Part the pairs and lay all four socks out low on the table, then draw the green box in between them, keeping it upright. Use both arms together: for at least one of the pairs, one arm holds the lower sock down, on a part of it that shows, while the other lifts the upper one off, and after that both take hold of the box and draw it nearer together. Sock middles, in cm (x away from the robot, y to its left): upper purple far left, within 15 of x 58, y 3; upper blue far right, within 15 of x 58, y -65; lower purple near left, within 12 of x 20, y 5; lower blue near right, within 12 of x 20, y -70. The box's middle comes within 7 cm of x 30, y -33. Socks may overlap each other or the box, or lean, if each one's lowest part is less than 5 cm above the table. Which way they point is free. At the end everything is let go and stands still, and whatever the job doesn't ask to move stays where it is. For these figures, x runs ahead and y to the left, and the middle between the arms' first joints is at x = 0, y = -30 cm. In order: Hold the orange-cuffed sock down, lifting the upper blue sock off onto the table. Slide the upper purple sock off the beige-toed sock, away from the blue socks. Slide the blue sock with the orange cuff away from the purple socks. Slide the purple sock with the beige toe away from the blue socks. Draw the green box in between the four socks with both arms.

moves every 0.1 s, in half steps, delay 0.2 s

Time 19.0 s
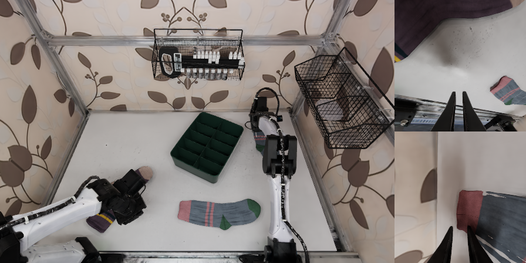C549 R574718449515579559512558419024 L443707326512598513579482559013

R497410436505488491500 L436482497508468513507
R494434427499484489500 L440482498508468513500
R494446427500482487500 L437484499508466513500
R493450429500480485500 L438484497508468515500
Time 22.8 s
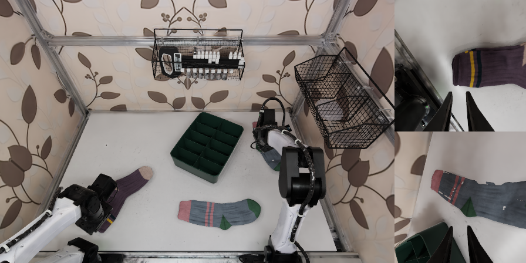C549 R572703408516584551541542419024 L409708319475597508545504589025

R481496421494482486500 L493542515503512499500
R484502417492482487500 L498534508503510499500
R484504417492482485500 L499532502500508500500
R483508415490482486500 L499526496
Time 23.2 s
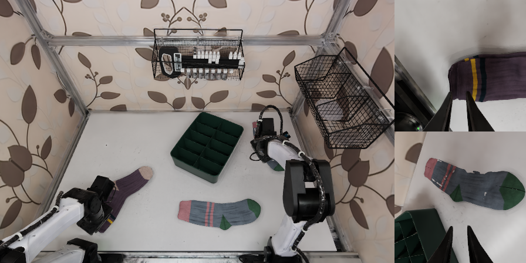C549 R568702395516585550550537422024 L406715321475597508547505588025

R484510413490482486500 L497520495
R486512412488482486505 L499514491
R488516406486482485505 L497512489
R488518404484482484500 L496512486
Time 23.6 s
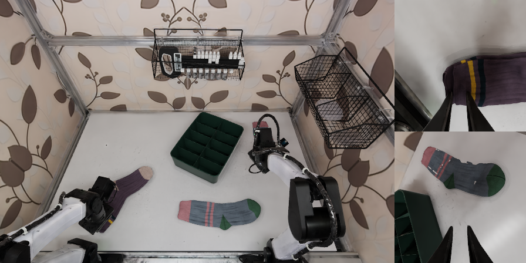C549 R565701383516585551560533427025 L406718322475597508548505588025

R490522400482484484500 L496512486
R492524401482484484500 L497510489498502499475
R495526398480484483500 L497504495498502499475
R495528398480484483500 L499502497500500500491
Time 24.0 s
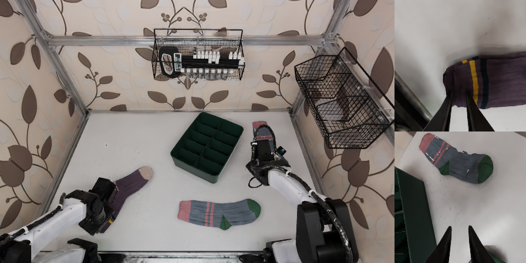C549 R562701370516585550569527433028 L406719321475597507549506587017

R497528396480484483500 L500500500500500500492
R498530394478486483500 L502500501500500500492
R500532393479486481500 L500500500500500500492
R502532394479488481505 L494476506500508500492
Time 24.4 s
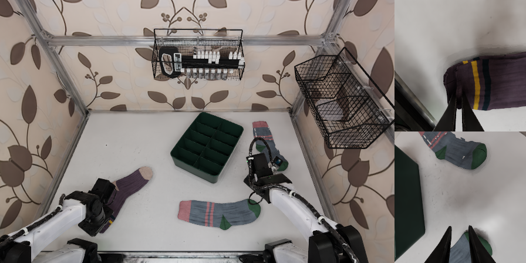C549 R559702356516585550577521440028 L406719321475597507550506587009

R505534392479490481500 L486454512500514500492
R509532392477492480500 L466440527500520500492
R511532392478492478500 L456438541498526499492
R520528418481500481500 L468458530496524499492
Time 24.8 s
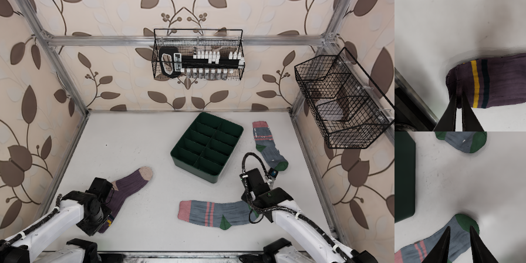C549 R555703343515586549585514449033 L404716322475597509551505586009

R525526428481504481500 L474472529495528496492
R530524438483506482500 L478480529495526496492
R524522438485502483500 L474478536497522495492
R526520450486504485500 L482478536503520497492
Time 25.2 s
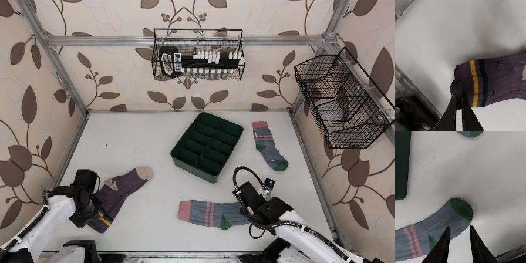C549 R553705333516587546589508454033 L397710326475596510557506582009

R529518463488508486500 L486480538508518496492
R531516474490510486500 L488480538509516497492
R530514478490508486500 L487478540509514497492
R528514479492506487500 L489478541509512497492
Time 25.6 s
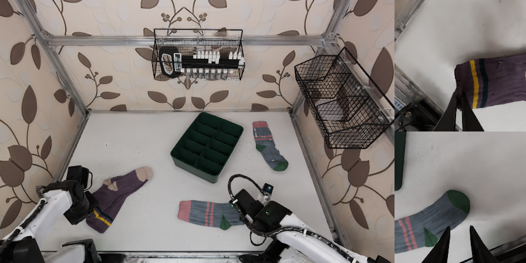C549 R553706329516588544590506456033 L393710327476597507563509577009

R525514481492506487500 L489478541509510497492
R522512484493504489500 L487480540509508497492
R514506490494502492500 L487480540509508497492
R508502494 L490482537509508497492
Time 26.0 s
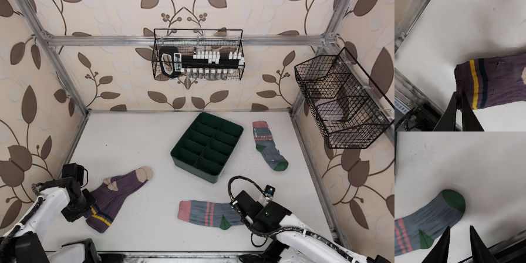C549 R555707327520588543589502454033 L391709329477597508567509574009

R503502497 L496482532511506497492
L499484529511504497492
L499484529511502497492
L500484527511502497492
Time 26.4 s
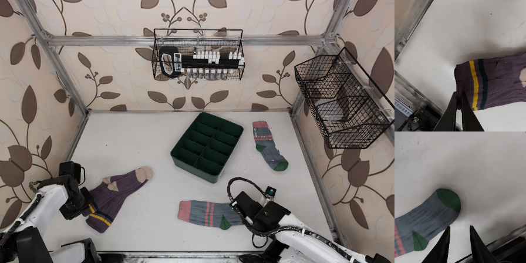C549 R556707326523589540588499453033 L390708330478597508569509572009

L500484527511502497492
L500486525509500499492
L501490517506500500492
L499496508
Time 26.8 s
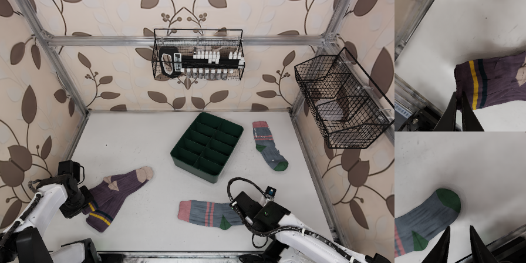C549 R556707326523589540588499453033 L390707332479597511569507572009

hold
hold
hold
hold
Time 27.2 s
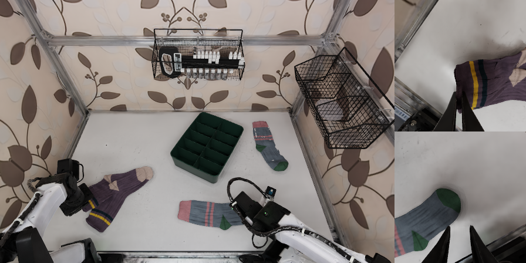C549 R556707326523589540588499453033 L389706334479597513569505572009

R503520522 L482502524501510498492
R510540541 L463502545503520497492
R510550547 L455500557503526497492
R497544541503494505500 L454498572508534496492
R482532538505490510500 L458496581509540497492
R479526533507490513500 L458498581509540497492
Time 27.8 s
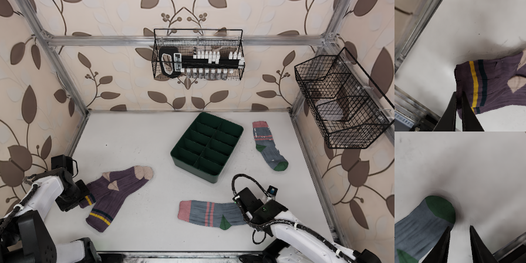C549 R561713329529588537586493449033 L384707339482598513573504568009

R482524524505492510500 L463498585509540499492
R484522516503494509500 L467498586510538501492
R484518512503496509500 L469500585510536501492
R487512508501498509500 L473500586510534501492
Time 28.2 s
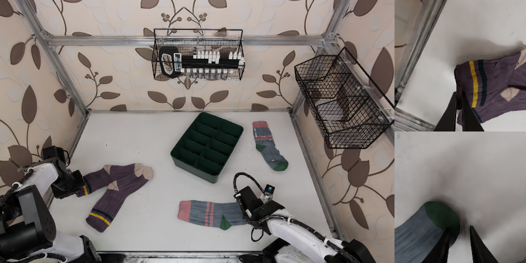C549 R560718332527588539587495452033 L378708351487597518584501555009

R487508507501498509500 L476500589510534503492
R488506505499498508500 L480500588510532503492
R489506501499498508500 L485502588510532503492
R492506499498498508500 L489504587510532503492
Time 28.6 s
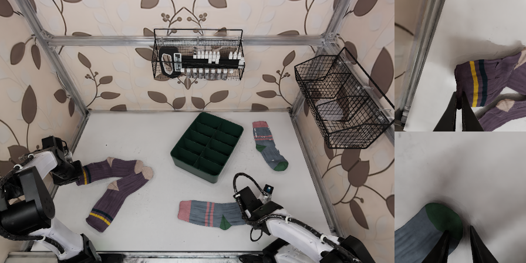C549 R559719334526588541588496452033 L373708365490597523591500541009

R492506499498498508468 L492506590510532503492
R491504501500498506468 L496508591510532501492
R493502502501498504487 L498510594510528501492
R496502501501498503491 L500512594510524501492
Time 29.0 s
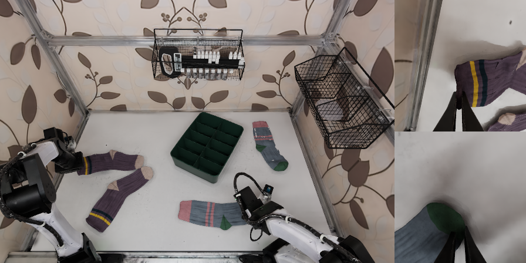C549 R559719334525588540588497452012 L370710378492596527596500528009

R496500499499498502491 L501514589510520501492
R512494508498494499491 L503516589510518501492
R528486517499488497491 L503518589511516499492
R536480524499486496491 L501518589511514499492
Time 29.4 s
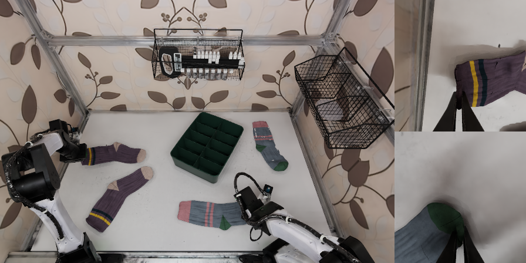C549 R558720334523589541588499453010 L369712392495595531598500518009

R545478535501474492491 L504520587511514499492
R553478546499466489491 L504520587510514501492
R558474556499462489491 L506520586510514501492
R557474566501456490491 L507516563508512501492
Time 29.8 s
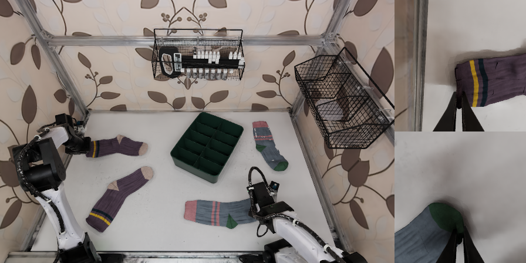C549 R566718336523589540589497455010 L368716406496593535599499513009

R556474576503450490491 L508512540507508498492
R556474581507450490491 L507506523505506497492
R558474583510450488491 L505502518504506499516
R559474586512452489491 L505500516504504499516
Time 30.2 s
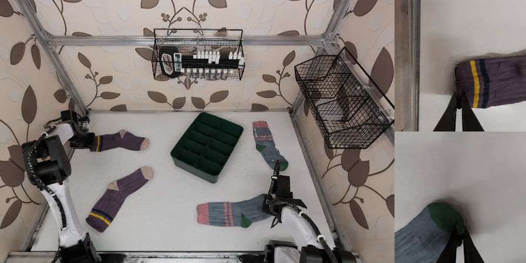C549 R578718341521590537594492467010 L368719414497592538600499509009

R565476588512454489491 L505502510503504499513
R568478589512456487491 L506504508
R569482587512456487491 L510476503
R570484583511458487491 L514448496
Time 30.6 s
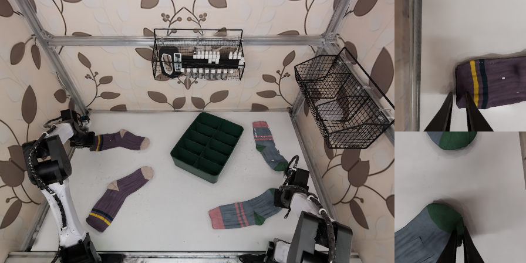C549 R588718350516590540598490484010 L368719416497592539600500509023

R568490576511460487491 L527432481501510498500
R564492571510464488491 L539416470500514500500
R543492551509472490491 L553418460502524501500
R522488536509482492491 L564434449502532501500
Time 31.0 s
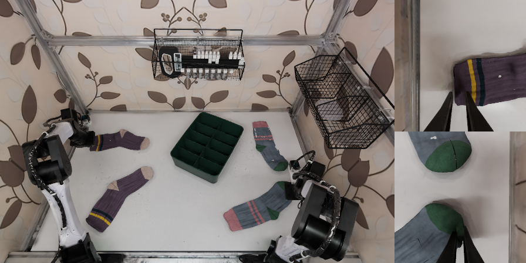C549 R599719359512589543599486500010 L369716415498593538600499507023

R509486524508488494515 L572464439498536499500
R506488521505494497515 L574486438496538501500
R507488519505496497513 L574490439496540501505
R507490519 L573484443500540500505
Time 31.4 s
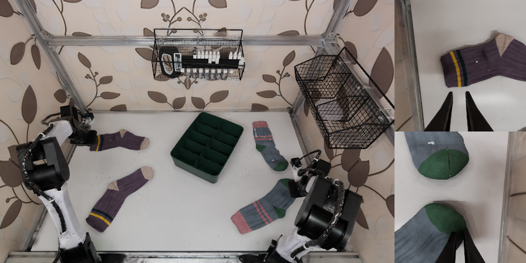C549 R602719362511588545598483509017 L378708409503592538600500493023

R489472515 L571476447502540501500
R471458512504500501500 L571474449504540501500
R446456506503504505500 L572476451504540501500
R430456501501510509500 L573482448503542499500
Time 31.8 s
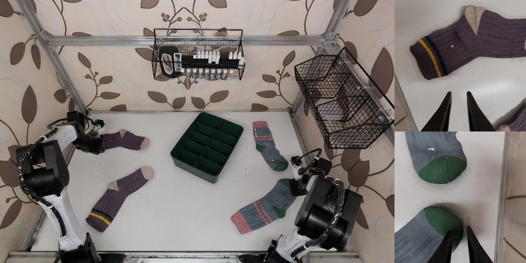C549 R602717364511588547598482510024 L388709400510594533597499475028

R423468497499516510505 L572484445503540499500
R422482488496522513505 L573486441503540499500
R426482487494524513500 L574486439503540499500
R430480488494526513500 L575488442503540499500
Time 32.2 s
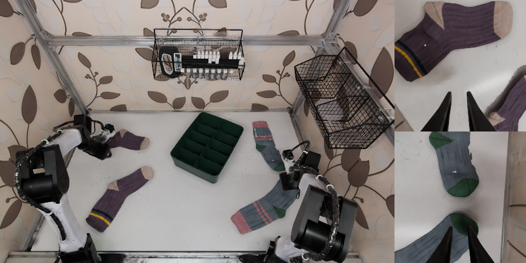C549 R589709369507586551598486511028 L400708391516594530589499455028

R439472495494526513500 L573490443501540498500
R446462504496526511500 L569494442500538500500
R473464506498524508500 L548494454499528497500
R481460509500522506505 L542496454499526497505
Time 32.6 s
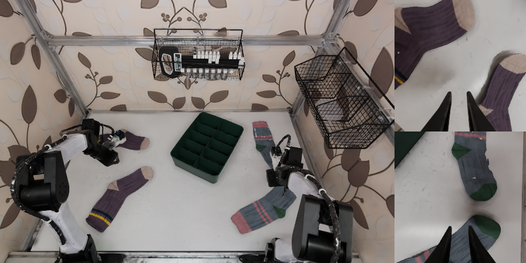C549 R577707369503587549599493507028 L410708385520594527580499440028

R486462506499520504505 L537496457499522497505
R483462507499518504500 L538498451497522497500
R486466506499514502500 L536496459497520497500
R491474501497514501500 L530494463497518497500
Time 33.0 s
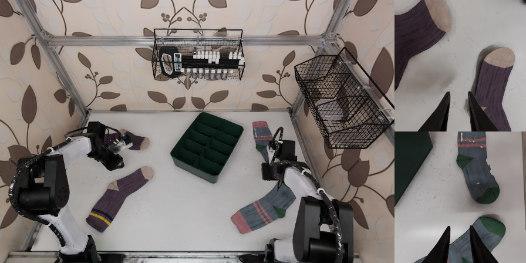C549 R572702372502587549600497501032 L415708381523594524572500431032

R494480498496514499500 L527498462497514497500
R494482498498512499500 L523498461497512497500
R496482501498512499500 L523498461497512497500
R498484499498510499500 L521496467497512497500
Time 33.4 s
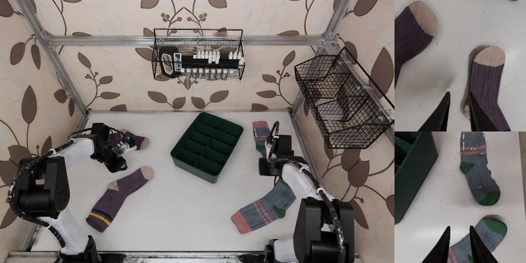C549 R569698374502587550600499498032 L419708378524595522567500425032

R497482501498510499500 L521496467497512497500
R499486502499510497500 L521498467497510497500
R501492498497508497500 L516498469495508496500
R505496497497508497500 L511496472495506494500
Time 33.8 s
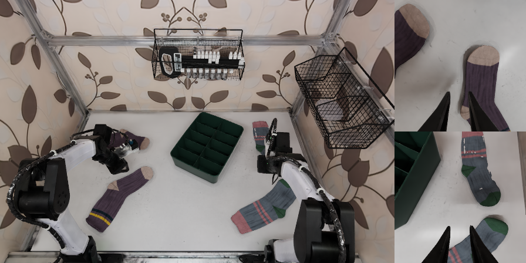C549 R567695375501586550600501496032 L421709377525595521563500422032

R508498496497506497500 L508496475497504495500
R508498496497506497500 L508496475497502495500
R508500496497506497500 L508496475
R508498496497506495500 L505494477
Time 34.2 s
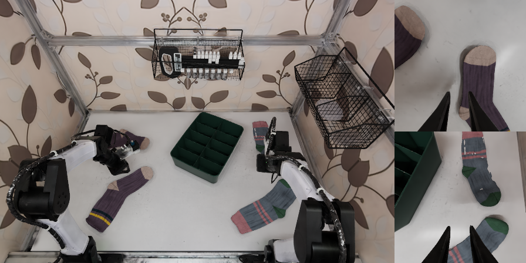C549 R567695375501587550600501495032 L422709376525595520562500421032

R507500498497506495500 L505494483
R505500497 L504498489
L503502490
L500504494
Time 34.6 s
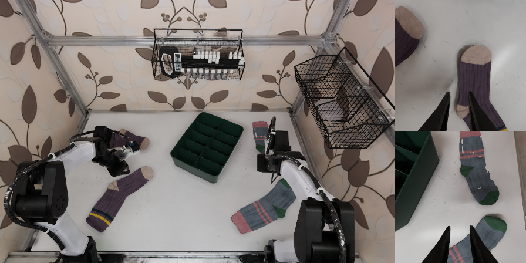C549 R568695375504587549600500493032 L423708374527594520561499421032

hold
hold
hold
hold
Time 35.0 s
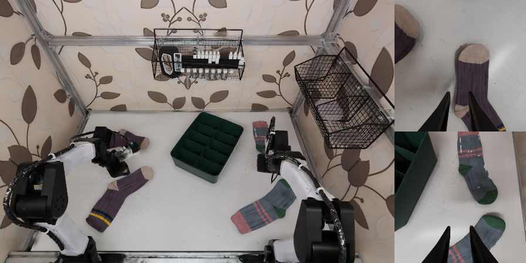C549 R568695375505587548600499492032 L423708373528594519561498421032

R476496517499508502500 L513526511
R451492535497516503500 L525550520499502502500
R448492538497520503500 L528560526
R450494539497528503506 L522562524
R454498534494536500506 L510552522
R458498533494536500500 L503540522
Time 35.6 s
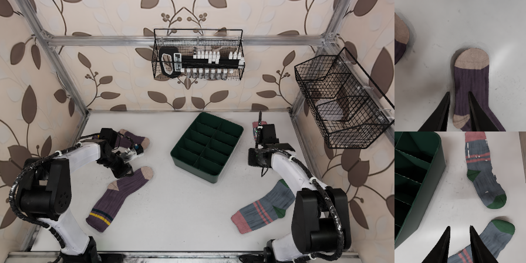C549 R559693380505588548599500489034 L427713374528594517558497419032

R456500532494536500500 L502538521
R462502528492538499500 L499538516
R461504530492540499500 L498532512
R459508529490540499500 L497524510
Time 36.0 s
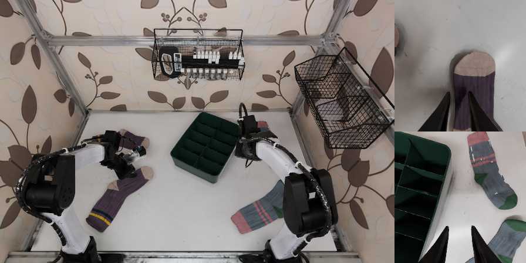C549 R549692388511589545597501475038 L428717375529594518558497419032

R466510521490540499505 L497520510
R474512517490538497505 L498518508
R493512502491528495500 L496520507
R507510492493518496500 L496518507
